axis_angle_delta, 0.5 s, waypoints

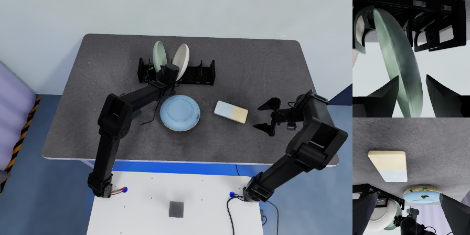R 311 -346 112, 26 65 -71, -93 37 0, 91. L 566 118 130, 87 35 -35, -35 93 4, 39. Camera -99 11 882, 46 0 -89, 3 -100 1

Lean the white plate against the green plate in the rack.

right position: 0.0 0.0 0.0; rotation: -0.85 -0.39 -0.35 0.1; gripper: 9.2
left position: -6.4 -2.7 2.4; rotation: -0.97 -0.21 0.12 1.6; gripper: 3.9
